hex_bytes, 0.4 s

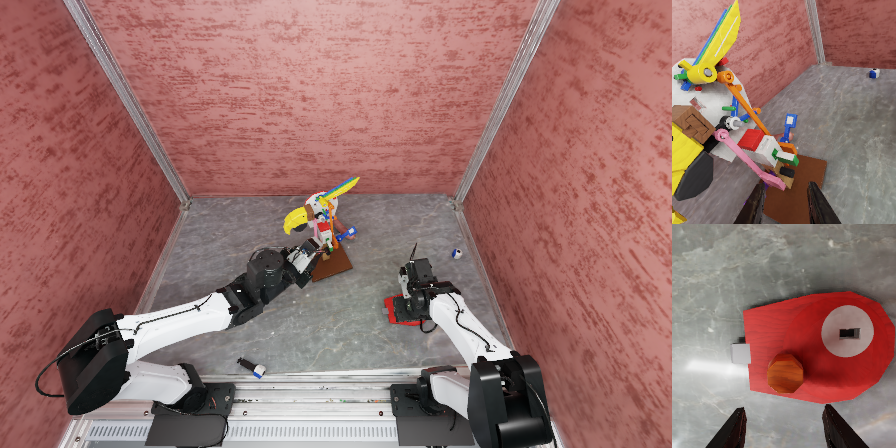R 206 823 341, -9 97 24, 99 6 13, 48. L -56 648 437, 59 26 77, 69 34 -64, 27. Camera 889, 0 77 64, 100 0 0

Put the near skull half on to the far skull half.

8078069057E480B7F277B800800800800800800B38
